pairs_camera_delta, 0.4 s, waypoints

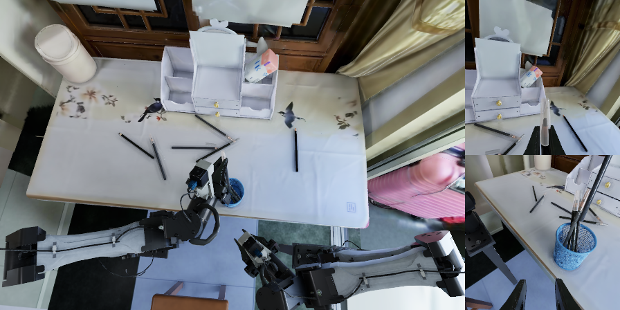R 25 223 683, -64 -49 59, 71 -68 21, 30. L -23 17 619, 41 -86 30, 90 32 -30, 10. Camera 885, 0 -30 -95

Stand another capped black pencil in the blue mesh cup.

R: grip=-1 | L: position x=-4 y=+11 z=+12 rotation rx=+0.6 ry=-0.8 rz=-0.2 grip=-6
